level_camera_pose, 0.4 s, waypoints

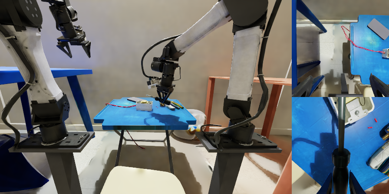R 95 162 541, -11 99 13, 60 -4 80, 25. L -349 -74 583, 1 86 51, 100 -1 0, 92. Camera 247, 0 26 97, 100 0 0
R524541385489599513560496580025 L413482396501586551600499500092

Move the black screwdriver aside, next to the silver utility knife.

R537554383498600503581500558018
